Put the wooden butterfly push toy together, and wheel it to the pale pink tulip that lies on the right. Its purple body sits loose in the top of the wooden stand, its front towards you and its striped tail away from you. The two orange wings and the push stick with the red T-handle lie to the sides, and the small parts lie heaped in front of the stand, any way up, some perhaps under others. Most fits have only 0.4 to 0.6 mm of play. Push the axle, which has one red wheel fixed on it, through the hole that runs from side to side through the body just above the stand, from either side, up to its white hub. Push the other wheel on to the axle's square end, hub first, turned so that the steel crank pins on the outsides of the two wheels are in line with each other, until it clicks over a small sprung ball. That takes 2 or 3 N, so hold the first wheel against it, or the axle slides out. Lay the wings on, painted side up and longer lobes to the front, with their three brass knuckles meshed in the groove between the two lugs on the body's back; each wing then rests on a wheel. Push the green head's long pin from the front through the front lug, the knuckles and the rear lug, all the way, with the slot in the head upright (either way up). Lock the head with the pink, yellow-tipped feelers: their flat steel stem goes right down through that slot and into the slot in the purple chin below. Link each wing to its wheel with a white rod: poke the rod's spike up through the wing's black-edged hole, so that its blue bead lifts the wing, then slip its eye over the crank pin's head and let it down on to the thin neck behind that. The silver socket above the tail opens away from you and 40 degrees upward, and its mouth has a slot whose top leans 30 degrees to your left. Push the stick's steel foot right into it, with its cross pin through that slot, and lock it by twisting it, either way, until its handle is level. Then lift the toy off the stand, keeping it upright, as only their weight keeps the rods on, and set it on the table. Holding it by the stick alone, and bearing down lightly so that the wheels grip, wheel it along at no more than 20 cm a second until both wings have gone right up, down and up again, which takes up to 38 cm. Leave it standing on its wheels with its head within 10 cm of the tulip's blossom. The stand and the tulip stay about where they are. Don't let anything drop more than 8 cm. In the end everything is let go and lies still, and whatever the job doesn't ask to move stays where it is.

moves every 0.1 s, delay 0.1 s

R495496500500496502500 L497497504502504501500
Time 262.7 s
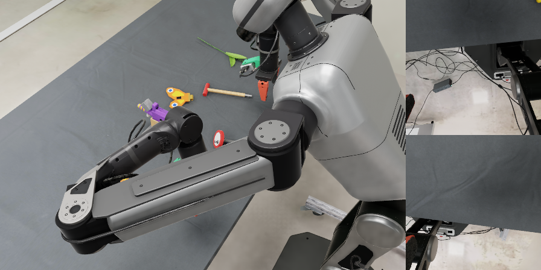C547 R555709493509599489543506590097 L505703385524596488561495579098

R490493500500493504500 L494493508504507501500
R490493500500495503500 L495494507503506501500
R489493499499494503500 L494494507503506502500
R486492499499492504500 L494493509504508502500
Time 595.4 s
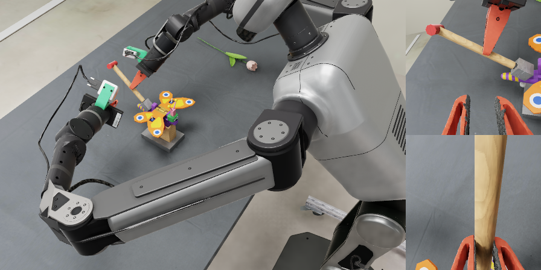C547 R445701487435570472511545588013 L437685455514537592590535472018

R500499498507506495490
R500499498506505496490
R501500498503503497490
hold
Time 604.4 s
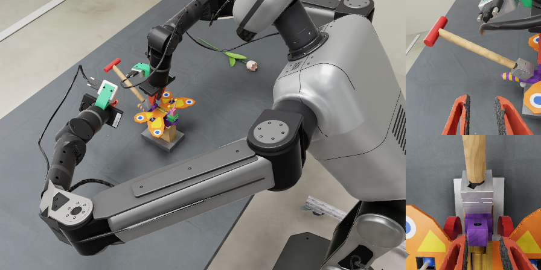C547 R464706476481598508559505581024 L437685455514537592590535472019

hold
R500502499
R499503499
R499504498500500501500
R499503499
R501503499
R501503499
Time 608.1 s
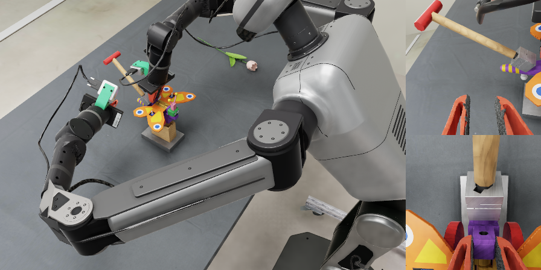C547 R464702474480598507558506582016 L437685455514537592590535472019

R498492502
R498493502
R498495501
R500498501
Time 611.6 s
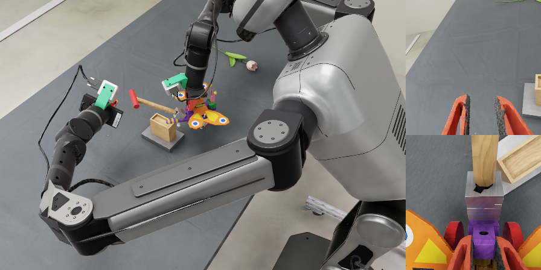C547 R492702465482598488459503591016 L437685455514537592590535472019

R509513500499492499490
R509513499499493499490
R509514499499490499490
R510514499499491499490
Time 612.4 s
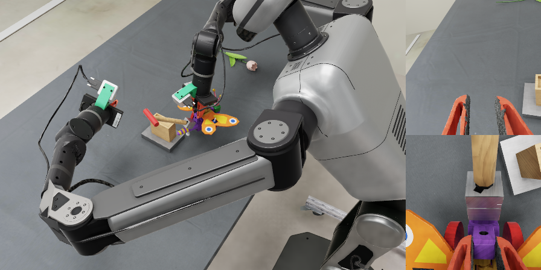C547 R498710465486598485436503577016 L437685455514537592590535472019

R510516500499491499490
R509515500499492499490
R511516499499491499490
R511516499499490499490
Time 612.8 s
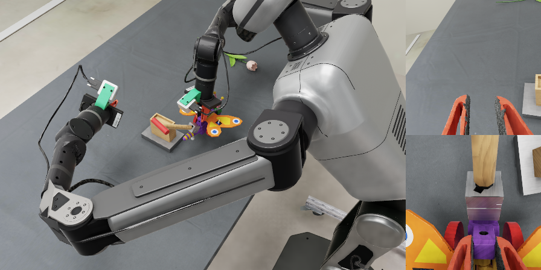C547 R500714466488598483427502568016 L437685455514537592590535472019

R511515499499492498490
R511514500499492498490
R510513500499491499490
R509513501499492499490
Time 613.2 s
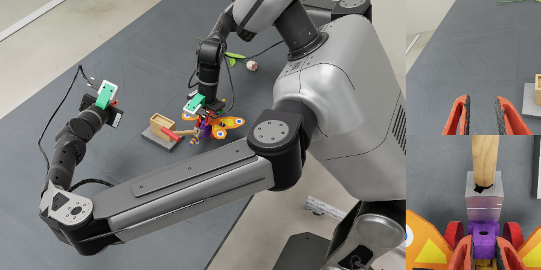C547 R503718466491598482418503558016 L437685455514537592590535472019

R507509500499495499490
R508508499499495499490
R508508499499493499490
R509508500499492499490
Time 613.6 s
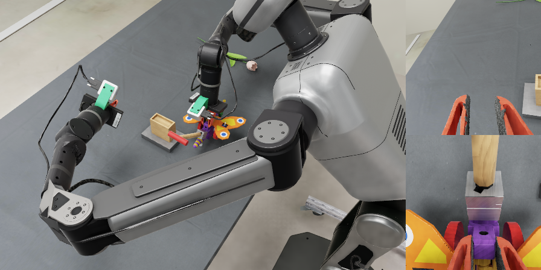C547 R504720466492598481414503551016 L437685455514537592590535472019

R508507500499494498490
R508506499499495499490
R509506499499494499490
R509506500499493499490
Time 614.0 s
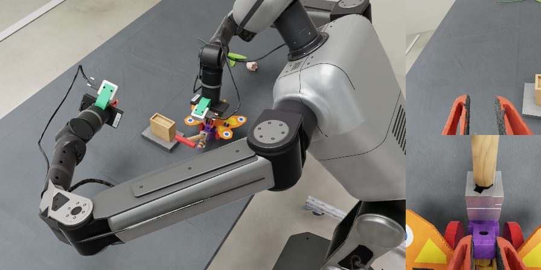C547 R506722467494598481409503542016 L437685455514537592590535472019

R508505500499495498490
R507505499
R505506498
R504507499
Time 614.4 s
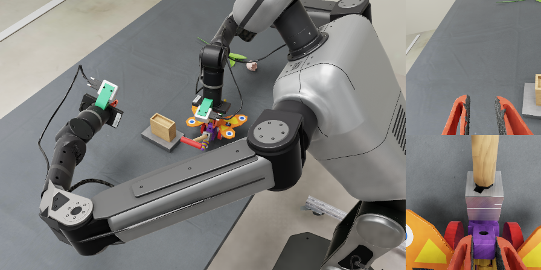C547 R507723467495598480407503538016 L437685455514537592590535472019

R504507499
R504507499
R503506499
R503506500
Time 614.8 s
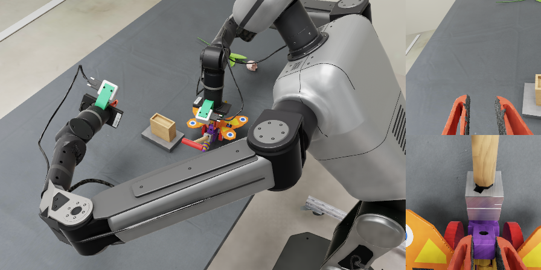C547 R508724467496598480407504537016 L437685455514537592590535472019

R503506500
R503507499
R503506499
R503506499
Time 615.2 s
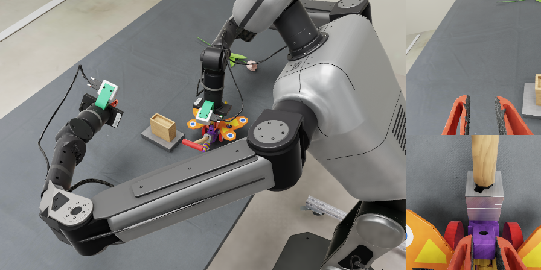C547 R508725467496598480407504537016 L437685455514537592590535472019

R503505499
R502506498
R502506498
R502506498
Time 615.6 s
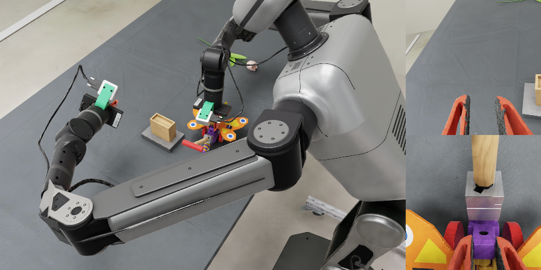C547 R508725467496598480407504538016 L437685455514537592590535472019

R503505498
R503504498
R503504499
R503504499
R502503499
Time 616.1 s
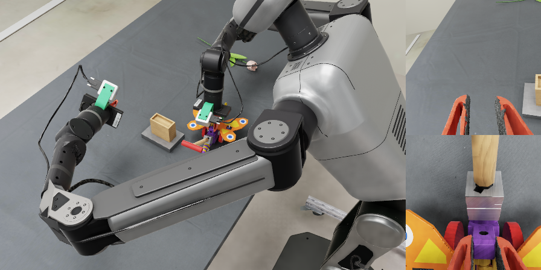C547 R508726467496598480408504538016 L437685455514537592590535472019

R502502499
R501501499
hold
R501501499500499500514
R501500500500499500510
R500500500500500500507
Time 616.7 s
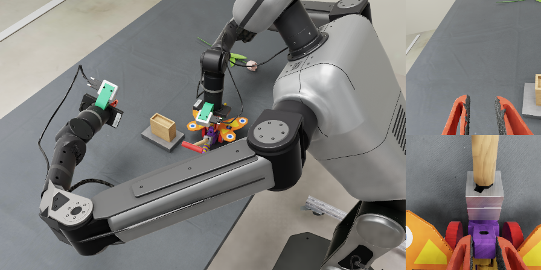C547 R508726467496598480407504537026 L437685455514537592590535472019

hold
hold
hold
R500494502500500500507
R501488503500500500507
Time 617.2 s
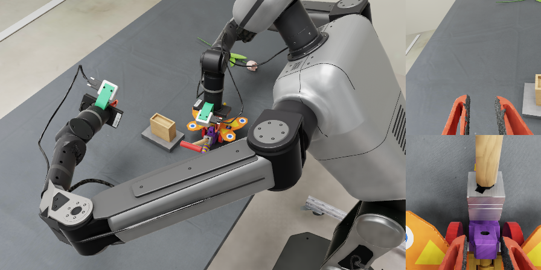C547 R508726467496598480407504537027 L437685455514537592590535472019

R500485503
R499485504
R498485505
R499484505
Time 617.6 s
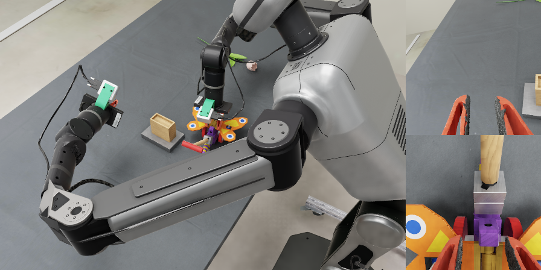C547 R509722467497598479407505536031 L437685455514537592590535472019

R498482505
R498486505
R498492504
R499497502
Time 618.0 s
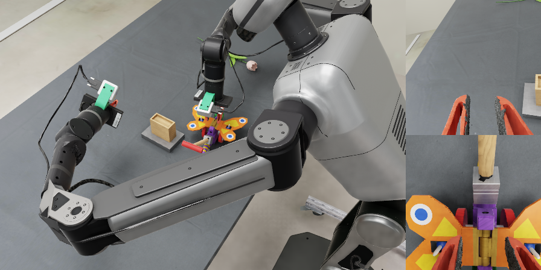C547 R508717468496598480407504536031 L437685455514537592590535472019

R500498501
hold
hold
hold
hold
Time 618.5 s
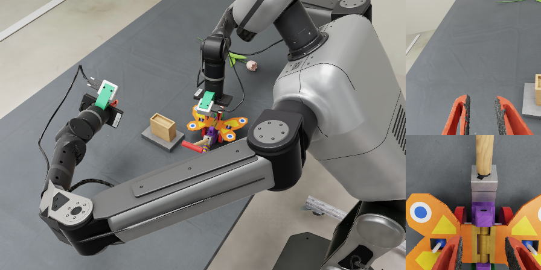C547 R508717468496598480407504537031 L437685455514537592590535472019

hold
R493496486498500502500
R479485455494500505500
R470475428490499508500
R474475429491496508500
R488486459496496505500
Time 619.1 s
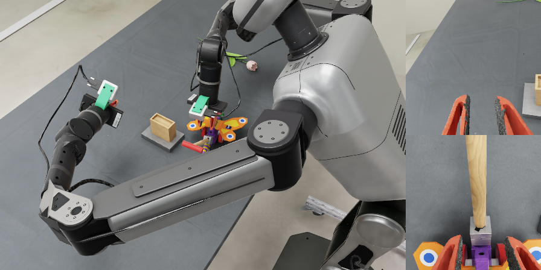C547 R501710449489595469407502538031 L437685455514537592590535472019

R496496485499498502500
R498500498
hold
hold
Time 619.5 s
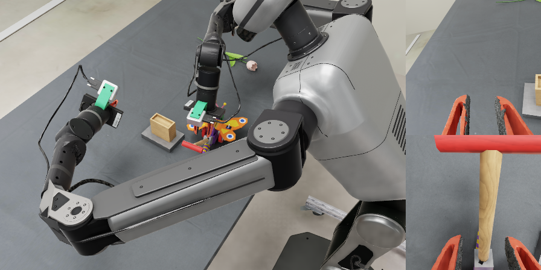C547 R500708445488594468407501536031 L437685455514537592590535472019

hold
hold
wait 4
R499504499501499499500
R499507497
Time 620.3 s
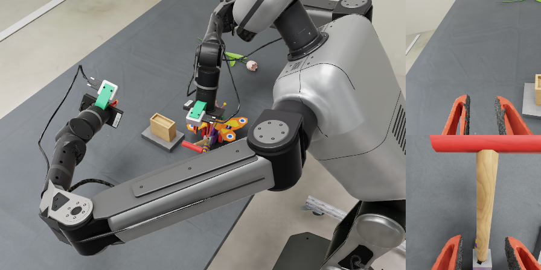C547 R499709446488594469407500537031 L437685455514537592590535472019

R500508496
R501509494501499499500
R501509495
R502507495
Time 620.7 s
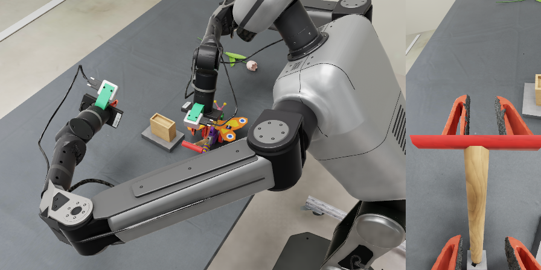C547 R498711446488595471407500537031 L437685455514537592590535472019

R502506496
R501506497500499499500
R501506496
R502506496
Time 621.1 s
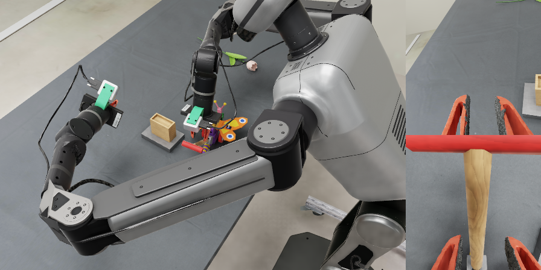C547 R498713445489595471407500536031 L437685455514537592590535472019

R502506496
R502505497
R502505497
R502504497
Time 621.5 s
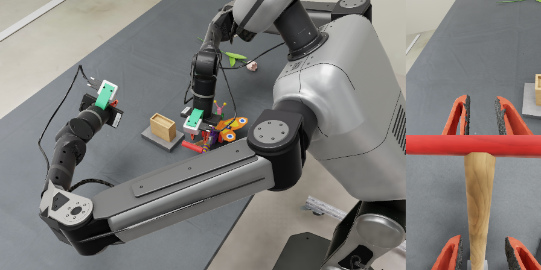C547 R498714445489595471407500536031 L437685455514537592590535472019

R502504497
R502504497
R502504498
R502504498
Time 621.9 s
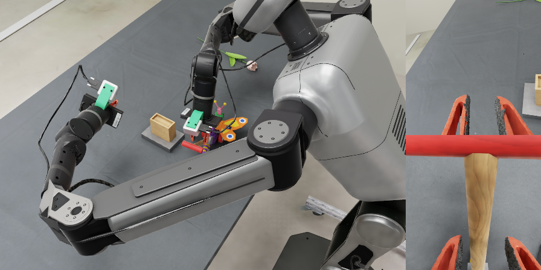C547 R498715444489595471407500536031 L437685455514537592590535472019

R501504497
R501504497
R502504497
R502504497
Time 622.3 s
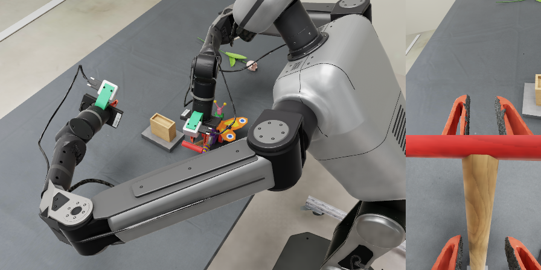C547 R498716444489595471407500536031 L437685455514537592590535472019

R502504497
R502503497
R502502498500499499468
R502502498500499499468
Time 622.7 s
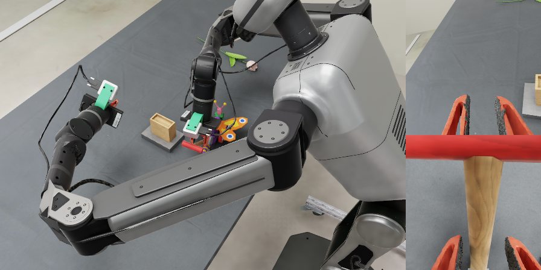C547 R498717444489595471407500536018 L437685455514537592590535472019

R502501498500499499482
R502501498500500499488
R501501499499500499488
R501501499499500500488
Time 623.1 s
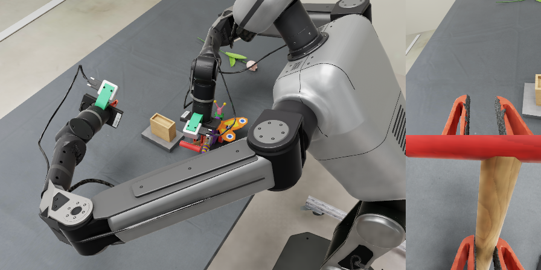C547 R498717443489595471407500536013 L437685455514537592590535472019

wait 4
R502498503496500501490
R503496506493500503490
R504494512491501504490
R505493517492501503490
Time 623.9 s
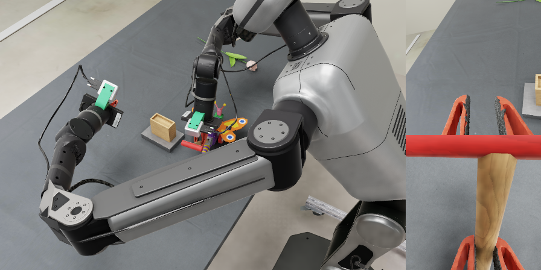C547 R499716443487592464406501535013 L437685455514537592590535472019

R503494518494501502490
R503497520498502501490
R504498521
R505498521
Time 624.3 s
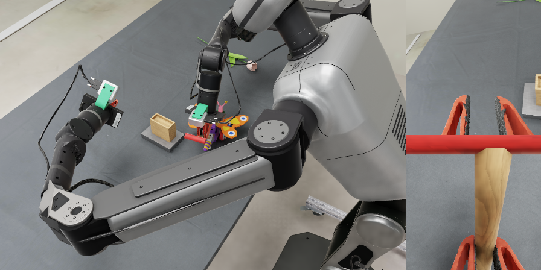C547 R501715448485589457406501535012 L437685455514537592590535472019

R504498520500502501490
R503498518
R504499519
R505499521
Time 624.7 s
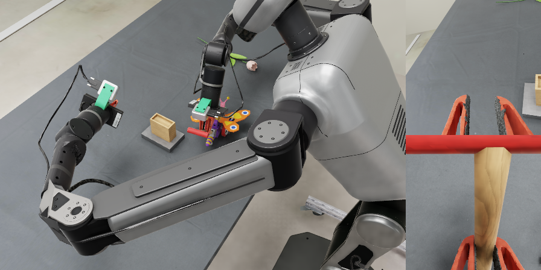C547 R502714452484588456407501536012 L437685455514537592590535472019

R505499521
R505499522
R504499520
R505499520
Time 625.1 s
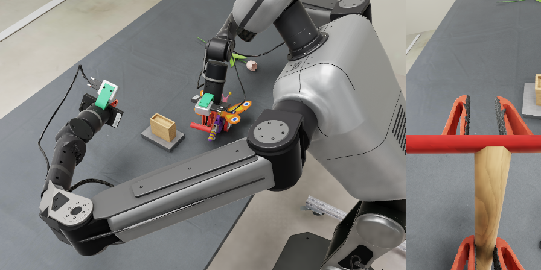C547 R504715458484588456407501536012 L437685455514537592590535472019

R505498519
R505498520
R505498521
R505498519
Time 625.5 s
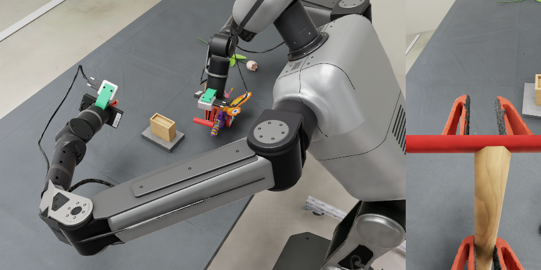C547 R507715464484588456407501536012 L437685455514537592590535472019

R505498519
R505497519
R505497519
R506497519
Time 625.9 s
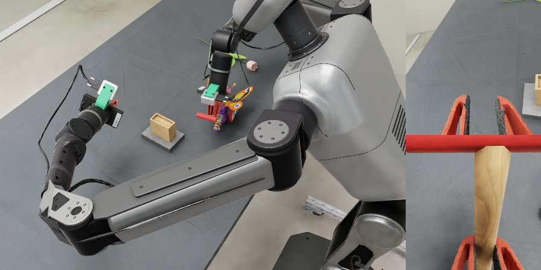C547 R508715469484588456407501536012 L437685455514537592590535472019

R505497517
R505497517
R505497517500501500490
R506497518
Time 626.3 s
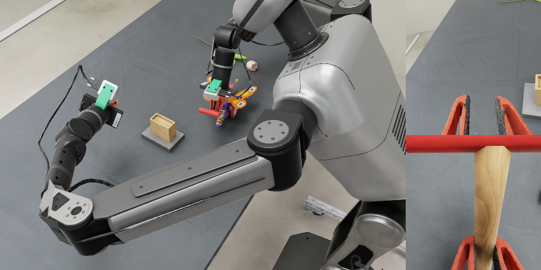C547 R511715474484588456407501536012 L437685455514537592590535472019

R506497519
R505497517
R505497516
R505497517
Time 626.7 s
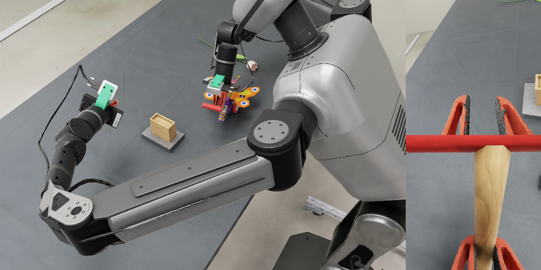C547 R513715479484588456407500536012 L437685455514537592590535472019

R506497518
R506497519
R505497517500502500490
R505497517
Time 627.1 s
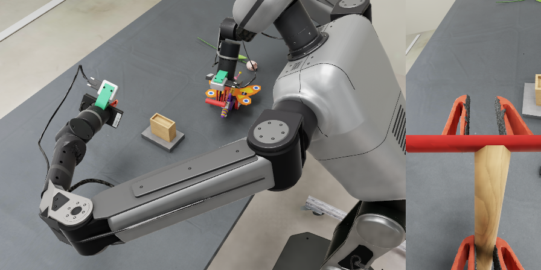C547 R515715484483588456406500535012 L437685455514537592590535472019

R506498519
R507498520
R507498520
R506498518
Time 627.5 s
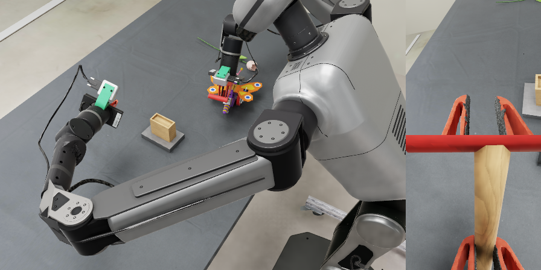C547 R517715489483588455406499535012 L437685455514537592590535472019

R506498518
R506498519
R507498520
R507498521500502499490
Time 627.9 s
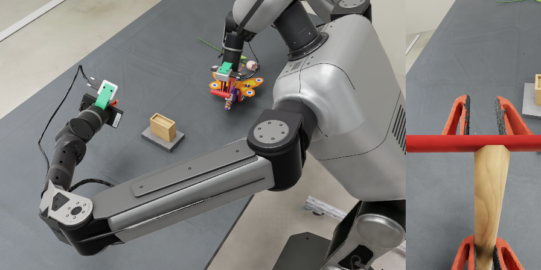C547 R519715494483588455406499535012 L437685455514537592590535472019

R507498518
R507499519
R508499519
R508499521
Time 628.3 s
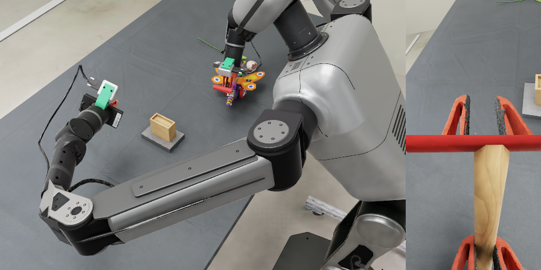C547 R521714499482587454406499535012 L437685455514537592590535472019

R508499521
R508499519
R508499517
R507499516
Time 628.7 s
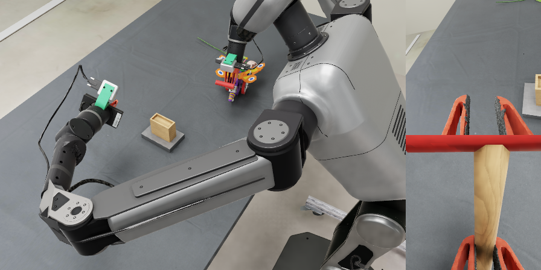C547 R522714504482587454406499535012 L437685455514537592590535472019

R507499516
R507499515
R507499513
R507499512
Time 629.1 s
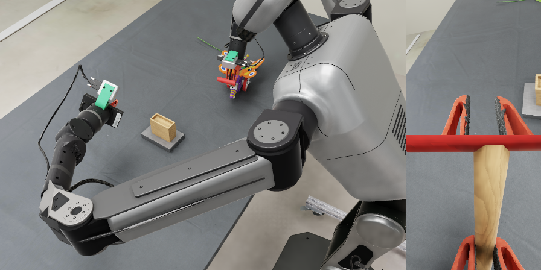C547 R524714508481587454406499535012 L437685455514537592590535472019

R507499511
R506499511
R506499509
R506500508
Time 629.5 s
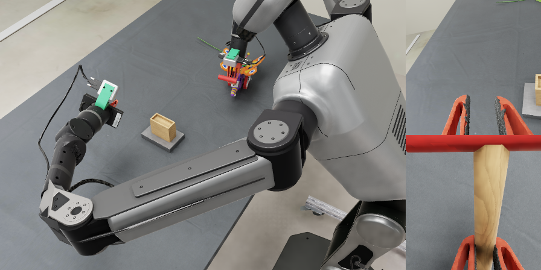C547 R525714511481587455407498536012 L437685455514537592590535472019

R506500507
R506501507
R505502507
R505502506
